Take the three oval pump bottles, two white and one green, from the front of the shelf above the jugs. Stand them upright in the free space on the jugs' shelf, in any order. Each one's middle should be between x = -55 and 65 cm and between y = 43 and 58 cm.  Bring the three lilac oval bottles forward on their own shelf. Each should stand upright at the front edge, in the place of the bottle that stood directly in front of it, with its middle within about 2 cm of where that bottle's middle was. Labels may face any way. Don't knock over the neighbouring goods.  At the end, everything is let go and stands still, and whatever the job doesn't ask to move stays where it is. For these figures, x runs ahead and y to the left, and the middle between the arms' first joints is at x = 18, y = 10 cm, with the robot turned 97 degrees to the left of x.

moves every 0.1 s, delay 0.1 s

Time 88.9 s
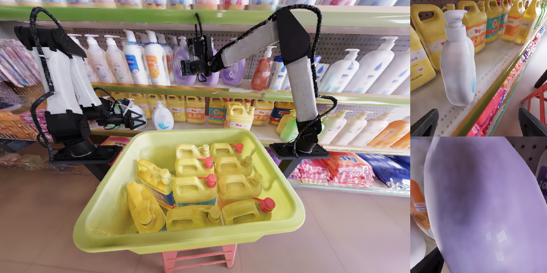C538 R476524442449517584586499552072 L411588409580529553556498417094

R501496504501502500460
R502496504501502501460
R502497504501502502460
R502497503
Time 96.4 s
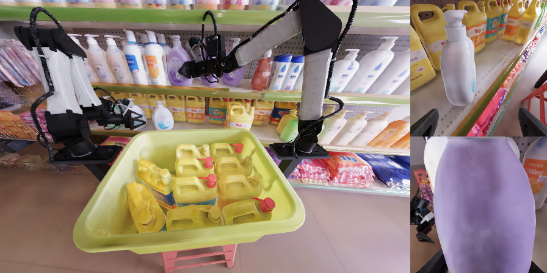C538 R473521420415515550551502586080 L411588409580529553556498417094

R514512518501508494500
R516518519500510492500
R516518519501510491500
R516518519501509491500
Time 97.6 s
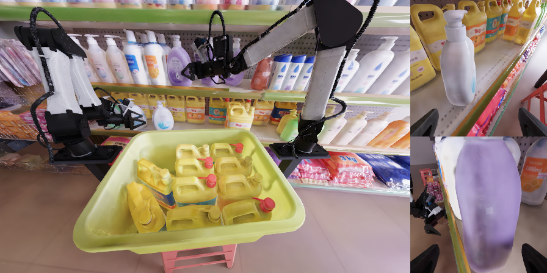C538 R480524416415518549550500587095 L411588409580529553556498417094

R544492492500509500500
R542500495499512499500
R540505502499519499500
R539506507498524499500
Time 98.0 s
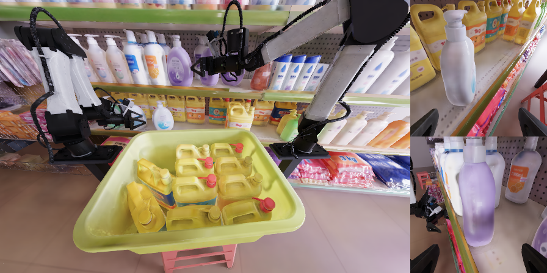C538 R494518412417515554554499584095 L411588409580529553556498417094

R539506510498528500500
R538505508498529501500
R539505508498530501500
R539504509499529502500
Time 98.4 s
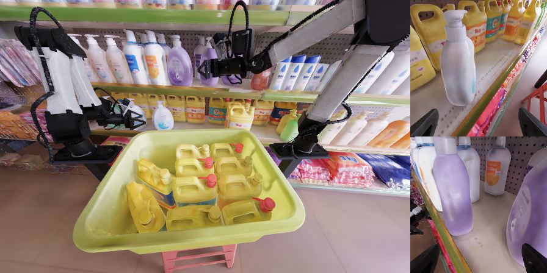C538 R503520413431516570571497570095 L411588409580529553556498417094

R533503508499524502500
R531503506499522502500
R528501505499519502500
R526500503499518503500
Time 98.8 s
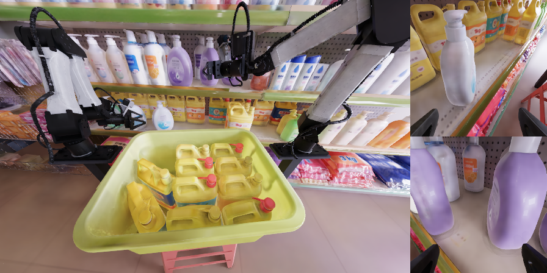C538 R510521415446516583583496555095 L411588409580529553556498417094

R524501502499516503500
R521502500499513502500
R520503500499512502500
R520502500499512502500
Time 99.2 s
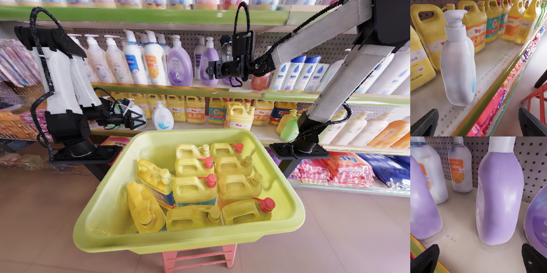C538 R513521416455515588589497546095 L411588409580529553556498417094

R520502500499513502500
R518502499499511502500
R515502498498508501500
R512502498498506501500
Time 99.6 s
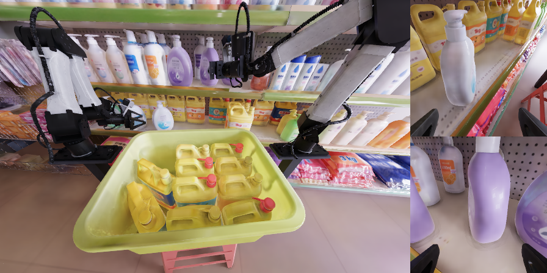C538 R516521417462515591592497539095 L411588409580529553556498417094

R511503497498505501500
R510502497499505501500
R510502497499504501500
R508503497499503500500
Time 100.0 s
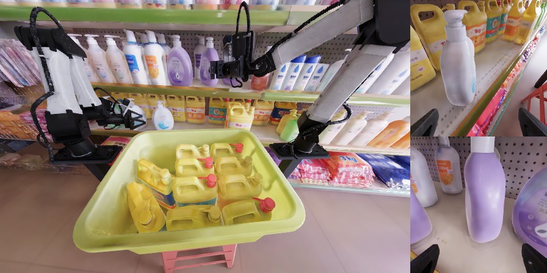C538 R518521417464515592593498537095 L411588409580529553556498417094

R506503499
R502503499
R500503499
R500502499
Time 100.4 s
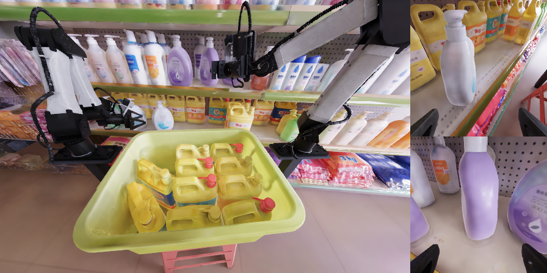C538 R519521417466515593594499534095 L411588409580529553556498417094

hold
hold
hold
hold
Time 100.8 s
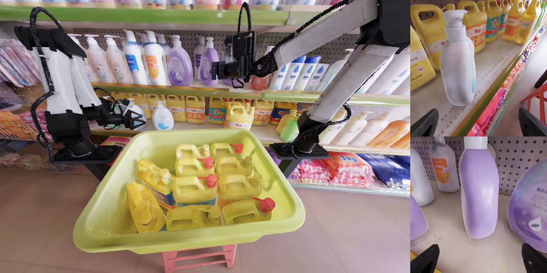C538 R520522416466516593594498534095 L411588409580529553556498417094

R495499511500501500500
R490499521
R486499532500502500500
R481499538
R481499538
R481498535
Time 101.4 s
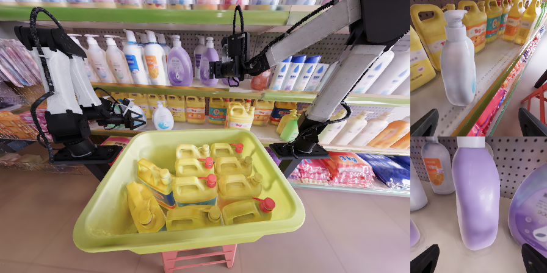C538 R517522424470516594595498531095 L411588409580529553556498417094

R481497533
R481497533
R482498530501497500500
R484499528
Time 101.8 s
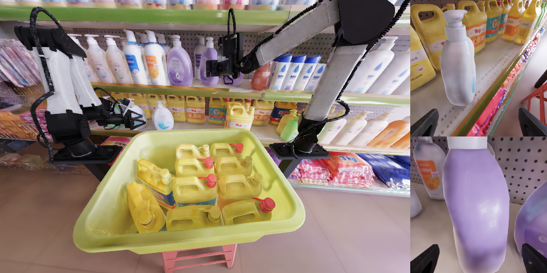C538 R514522433471517594595499530095 L411588409580529553556498417094

R485500525
R485500525
R488501519
R490502514
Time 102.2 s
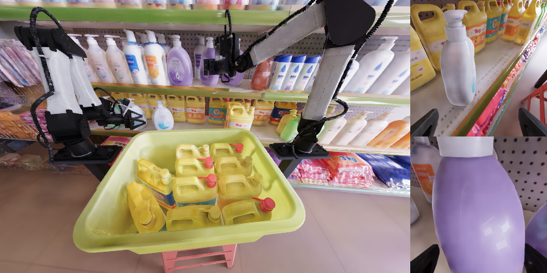C538 R512521438470516594595500530095 L411588409580529553556498417094

R492503510
R493503509
R493503509501498499460
R493503509501498499460
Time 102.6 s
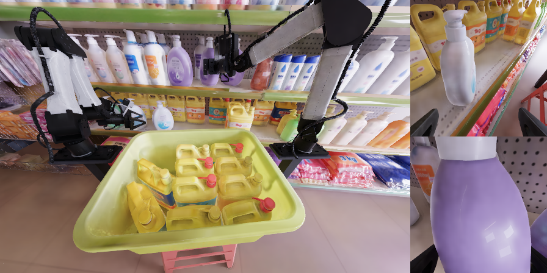C538 R511521439469516594595500531085 L411588409580529553556498417094

R494503508500499499460
R498502507500500500460
R499502505500500501460
R500502502500500501460
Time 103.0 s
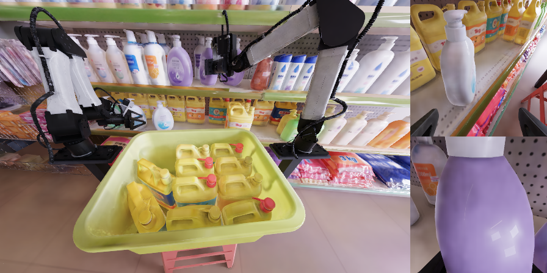C538 R509521441468516594595498532065 L411588409580529553556498417094

R499501492500496501490
R498500483500492501490
R498500474500488501490
R497499464499484501490
